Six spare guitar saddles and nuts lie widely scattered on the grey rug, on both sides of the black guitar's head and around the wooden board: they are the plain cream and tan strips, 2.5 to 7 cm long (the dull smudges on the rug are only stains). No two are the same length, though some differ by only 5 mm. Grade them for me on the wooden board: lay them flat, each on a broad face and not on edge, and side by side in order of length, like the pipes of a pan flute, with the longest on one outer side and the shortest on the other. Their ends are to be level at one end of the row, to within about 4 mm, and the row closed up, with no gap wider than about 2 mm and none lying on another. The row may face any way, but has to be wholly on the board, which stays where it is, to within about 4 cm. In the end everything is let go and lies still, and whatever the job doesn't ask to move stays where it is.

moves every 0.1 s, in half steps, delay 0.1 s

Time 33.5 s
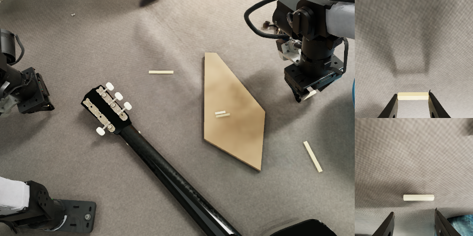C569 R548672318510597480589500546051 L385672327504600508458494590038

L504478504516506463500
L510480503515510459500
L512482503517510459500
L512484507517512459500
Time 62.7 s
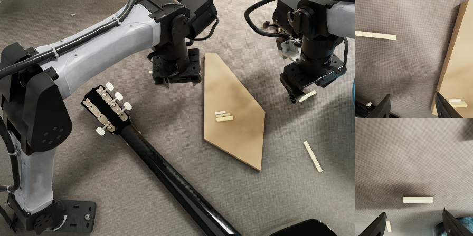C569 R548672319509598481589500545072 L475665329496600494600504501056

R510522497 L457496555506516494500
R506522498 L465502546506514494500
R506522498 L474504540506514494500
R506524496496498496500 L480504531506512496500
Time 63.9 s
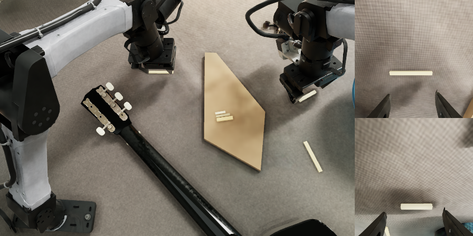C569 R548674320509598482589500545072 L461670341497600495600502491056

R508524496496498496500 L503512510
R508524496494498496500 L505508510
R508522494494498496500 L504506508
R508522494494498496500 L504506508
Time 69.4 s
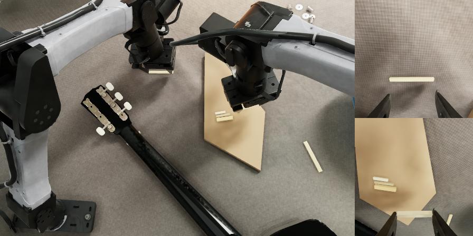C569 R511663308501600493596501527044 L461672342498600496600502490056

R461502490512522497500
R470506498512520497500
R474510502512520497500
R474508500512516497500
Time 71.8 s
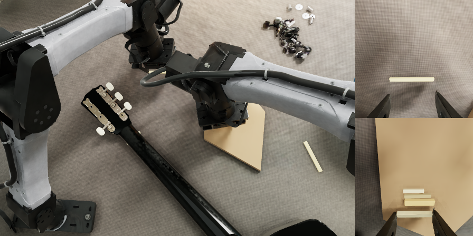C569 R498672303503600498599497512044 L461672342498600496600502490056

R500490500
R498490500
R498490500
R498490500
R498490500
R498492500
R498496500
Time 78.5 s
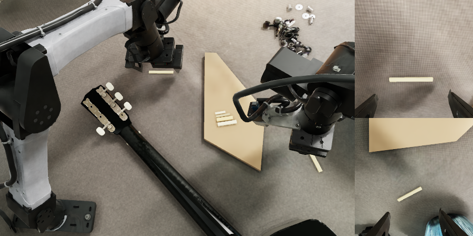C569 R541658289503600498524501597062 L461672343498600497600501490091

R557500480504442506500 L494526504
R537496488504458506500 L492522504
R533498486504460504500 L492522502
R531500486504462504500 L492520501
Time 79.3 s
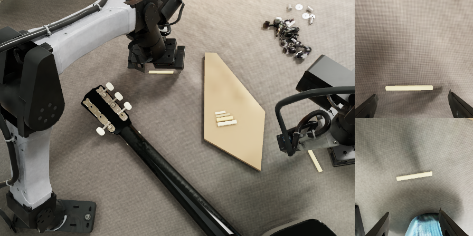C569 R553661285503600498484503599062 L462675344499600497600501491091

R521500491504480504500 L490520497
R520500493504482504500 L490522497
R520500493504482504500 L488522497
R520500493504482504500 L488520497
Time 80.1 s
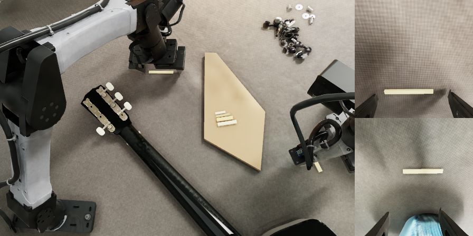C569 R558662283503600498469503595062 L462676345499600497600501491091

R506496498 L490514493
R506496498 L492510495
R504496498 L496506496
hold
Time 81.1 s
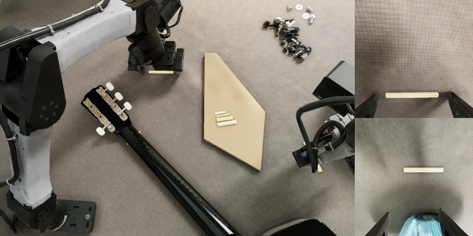C569 R558662283501600499467501595062 L461678344499600496600501490090

L498502498500500502488
L496500498500500502488
L496500498500500502488
L496500500500500504488
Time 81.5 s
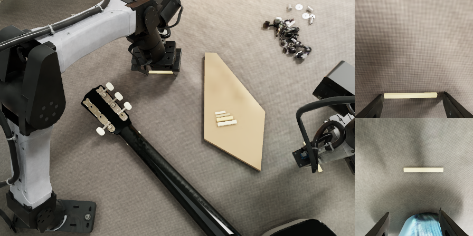C569 R558662283501600499467501595062 L461678344499600496600500490074

L498500498500500504488
L498500500500500502488
L498500500500500502488
L498500500500500502494
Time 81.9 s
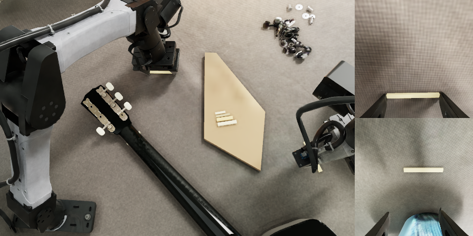C569 R558662283501600499467501595062 L461678344499600496600500490066

L502464508510500497494
L509428515517500491494
L533404488516496493504
L562380460511492491500
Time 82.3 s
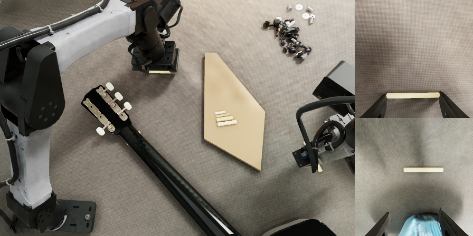C569 R558662283501600499467501595062 L461676344498600497600501491066

L583390449511490491500
L599408454515488487500
L589424456513486487500
L562434474511486487500
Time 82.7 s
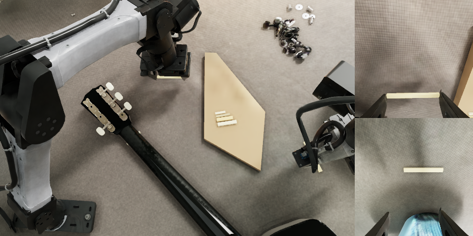C569 R558662283501600499467501595062 L470668334496600496600504492066

L562438474511486487500
L570440464509486487500
L581442451509488487500
L570448464507490488500
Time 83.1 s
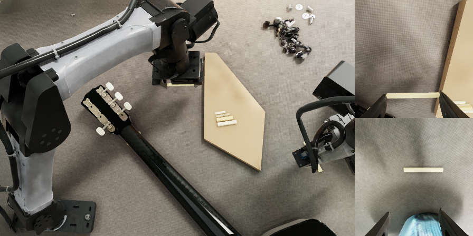C569 R558662283501600499467501595062 L477665327495600497600505497066

L566460462505488490500
L569470458505486490500
L577480449503486492500
L563486456502490494500
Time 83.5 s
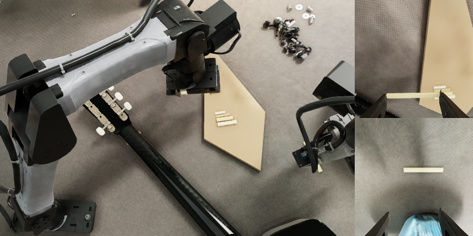C569 R558662283501600499467501595062 L486662319497600499600503501066

L563492456500488494500
L565494454500488494500
L573498449501486492500
L563496454499490492500
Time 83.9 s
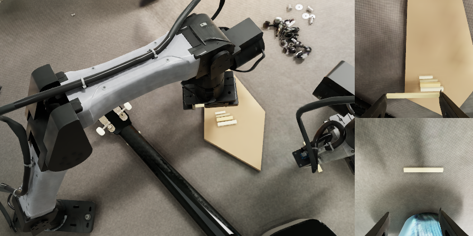C569 R558662283501600499467501595062 L494664312495600498600505505066

L554500461499490492500
L546504471499490492500
L542508473499490492500
L542506473499492492500
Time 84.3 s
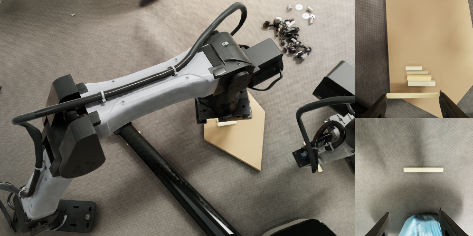C569 R558662283501600499467501595062 L499667306494600497599506508066

L545502475499494490500
L543498481499496488500
L541494483501496488500
L539492484499496488500
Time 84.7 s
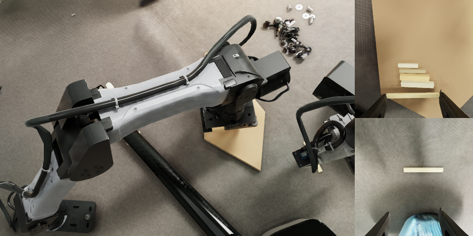C569 R558662283501600499467501595062 L501671303493600497599508510066

L537490484499498488500
L533494488499498488500
L531496488499498488500
L527496488499498490500
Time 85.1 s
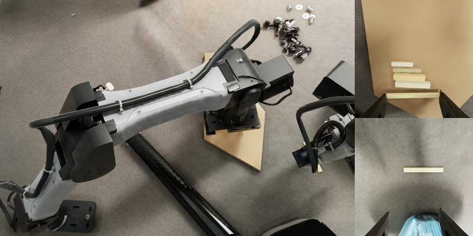C569 R558662283501600499467501595062 L503672302494600497599506512066

L523496487498500492500
L519496487498500494500
L519494487498500494500
L519492487498500492500
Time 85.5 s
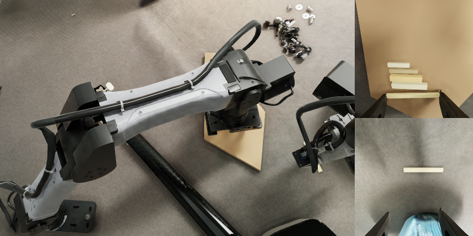C569 R558662283501600499467501595062 L504673302494600498599506512066

L521490487498500492500
L519490489498500492500
L514490493498500494500
L512490499
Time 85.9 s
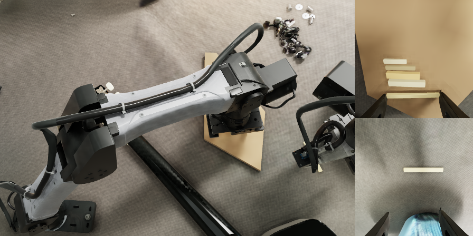C569 R558662283501600499467501595062 L505673301495600497599505512066

L510492501
L504494502
hold
hold
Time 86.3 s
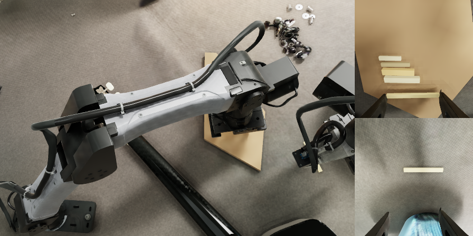C569 R558662283501600499467501595062 L506672301497600497599503512066

hold
L496502506500504500500
L495504510500506502500
L493506510500506502500
L493508512500506502500
L489510515
L489512515
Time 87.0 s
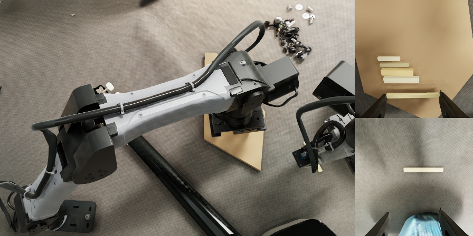C569 R558662283501600499467501595062 L506671301498600497599503510066

L489514513
L489514513
L487514511
L487514511
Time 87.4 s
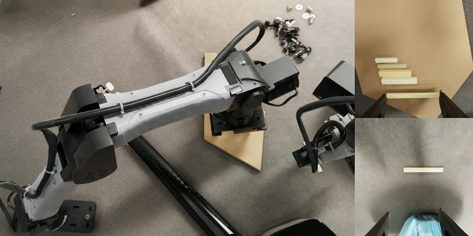C569 R558662283501600499467501595062 L507672301498600497600502509066

L487514511
L487514511
L487512509
L490508503
L492508499
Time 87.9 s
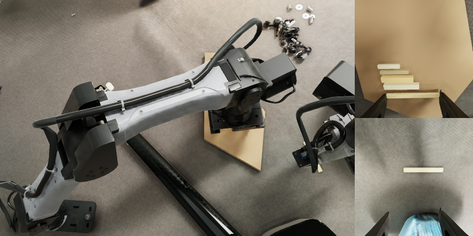C569 R558662283501600499467501595062 L506673303498600497600503509066

L496504496
L498502498
hold
hold
R500500500500500500529 L498500498500500502519
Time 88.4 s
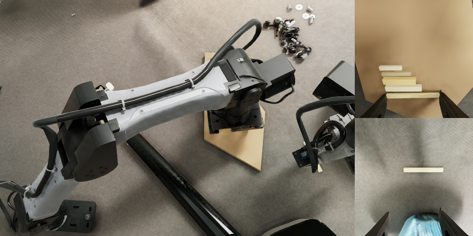C569 R558662283501600499467501595062 L505673302497600496600503509066

R500500500500500500529 L498502498500500502519
R500500500500500500513 L500500498500500500511
L500500498
hold
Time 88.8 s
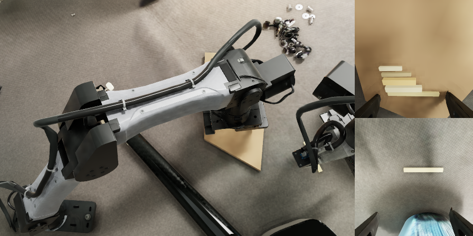C569 R558662283501600499467501595091 L505673302497600496600504509084

hold
L506468502504500494500
L512438505505500486500
L514426505507500484500
L493406510511502483500
L471392514513502485500
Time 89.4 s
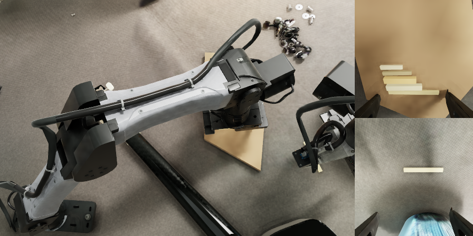C569 R558662283501600499467501595091 L505672302498600497600503508084

L455392517515502489500
L441404524515504491500
L428420527518504495500
L424428527518504497500
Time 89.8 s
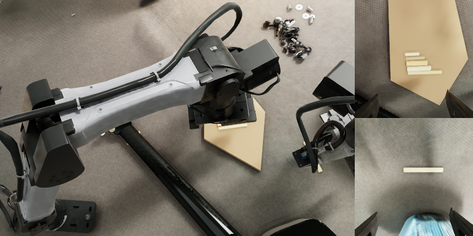C569 R558662283501600499467501595091 L497660303501600500600499507084

L426426529520504495500
L428426529520506495500
L428426529520506495500
L426428529522506495500
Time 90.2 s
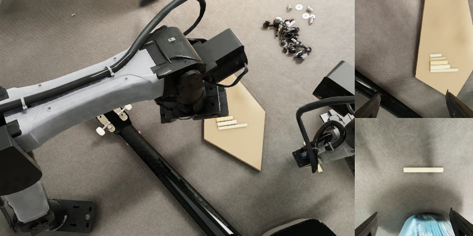C569 R558662283501600499467501595091 L485653305500600504600500506084

L424430527522506495500
L424432527520506497500
L424432529520506497500
L419436525520506499500
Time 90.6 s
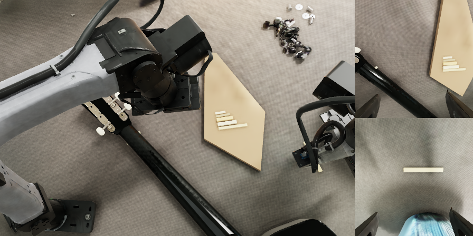C569 R558662283501600499467501595091 L473645308502599511600498504084

L417438521518506501500
L417436519518508501500
L415438521520508501500
L415440519518508501500
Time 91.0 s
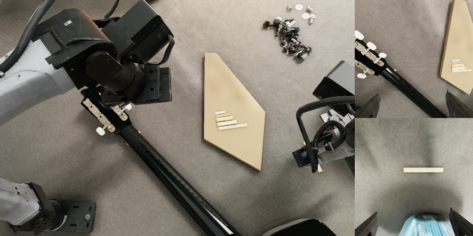C569 R558662283501600499467501595091 L461637311502599516600497502084

R479516509 L415440517518506503500
R459532519 L415442517518508503500
R451544521 L421446517518508503500
R459534515 L441458512514506503500
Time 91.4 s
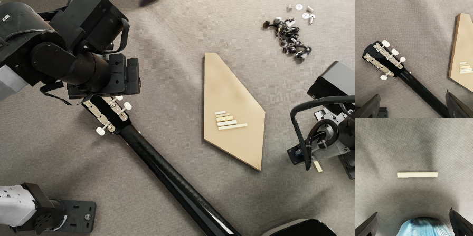C569 R555665285500600500467500594091 L448630314503597522600497501084

R469518510 L450462509512506503500
R476510507 L454468507510506503500
R480510505 L452466507512504503500
R484514501 L458466505512504501500
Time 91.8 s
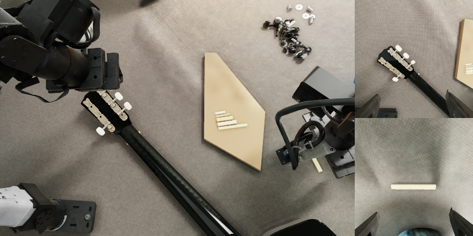C569 R552669285501600500467500594091 L441626315502597525600498498084

R488514499 L464470502510504501500
R490514497 L468474502508502501500
R492516497 L472476500508502501500
R494516494 L474474500508502501500
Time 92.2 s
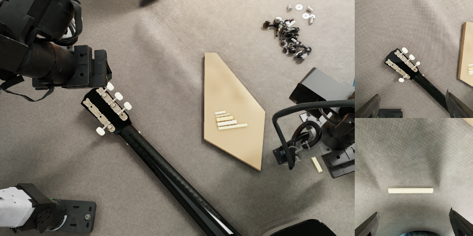C569 R551669286500600501467499595091 L437624316502596527600498497084

R496518494 L474472500510502499500
R498518492496502496500 L474472502510502499500
R499518492496502494500 L480476501510502499500
R501516490496502494500 L486480499508500499500
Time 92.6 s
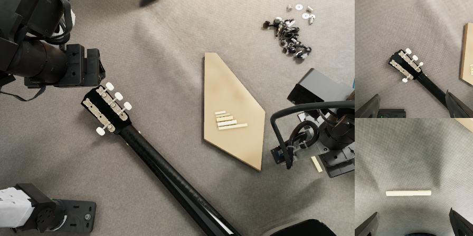C569 R550670286499600501468498595091 L434623317502596528600499496084

R501514492496502494500 L490482499506500500500
R501514492496502496500 L490482499506500500500
R501514492496500496500 L490482499506500500500
R502512494 L490482499508500499500
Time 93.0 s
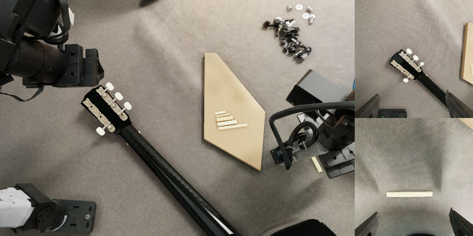C569 R550671286500600501468499595091 L433623317502596528600499496084

R500506496 L492484501506498498500
L494488500
L496494502
L500496502
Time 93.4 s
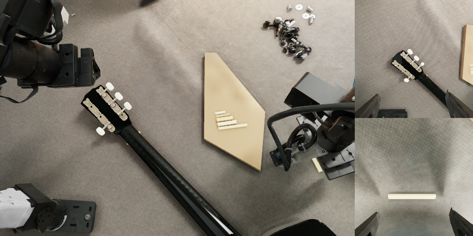C569 R550672285501600500468501595091 L432621316503595530600498496084

L500496502
L500496502
L502496502
L502496502
L502496502
L502496502
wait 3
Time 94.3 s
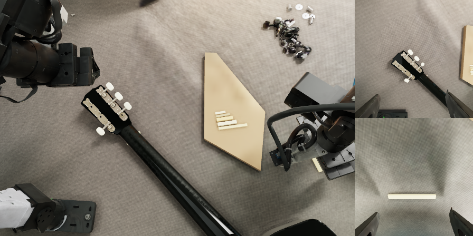C569 R550672285501600500468501595091 L432620316503595531600499496084

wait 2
R498508496
R496514492
R497520488
R499520488
R499514490
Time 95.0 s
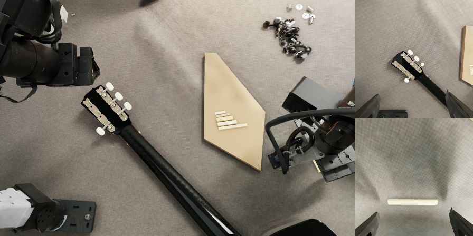C569 R549674284501600500467500594091 L432620316503595531600499496084

R500514494
R500514498
R500516500
R500516500
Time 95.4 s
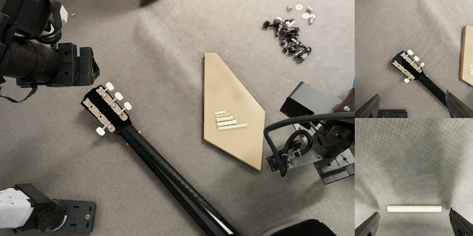C569 R549676284501600500467500595091 L432620316503595531600499496084

R500510498
R502504498
R502504498
R502504498
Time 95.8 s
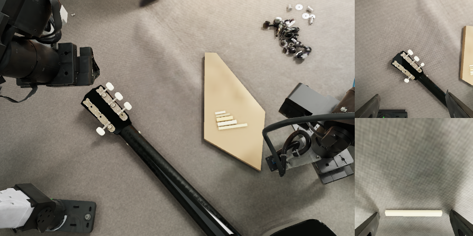C569 R549678284501600500468500595091 L432620316503595531600498496084

R502504498
R502504498
R502504498
R502504498
R502502498500502498494
R502502498500502498494
R504502496498500498488
R504502496498500498488
R504502496498500498488
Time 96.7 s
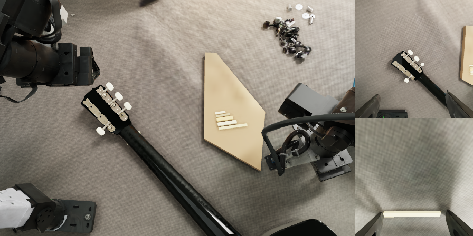C569 R548678284501600501469499595078 L432620316503595531600498496084

R502500496498500498488
R502500496498500498488
R502500496498500498488
R490466505509500511494
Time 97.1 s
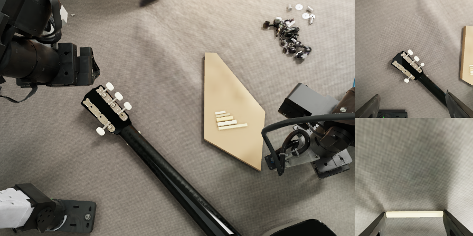C569 R548678285501600501469499595073 L432620316503595531600498496084

R479430515519500523494
R475410518517512523494
R469402522513524519504
R459422525507538514500
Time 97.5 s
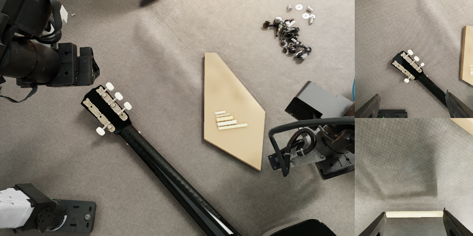C569 R548672284497600504471495596073 L432620316503595531600499496084

R448434531507548516500
R442446532505554514500
R444460530501556510500
R440468530501558510500
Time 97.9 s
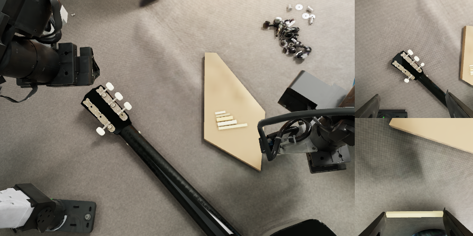C569 R543665286497600505492495600073 L432620316503595531600499496084

R438468530503558510500
R438468530503560510500
R438468532503560510500
R438468532503560510500
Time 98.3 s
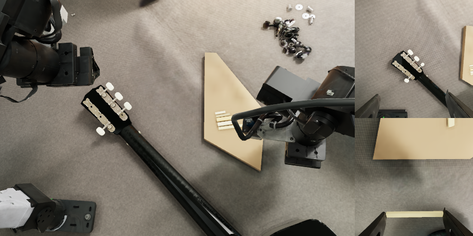C569 R536664287499600503519498598073 L432620316503595531600499496084

R436470532503560510500
R436470532502560508500
R436472530502560508500
R436474530502560508500
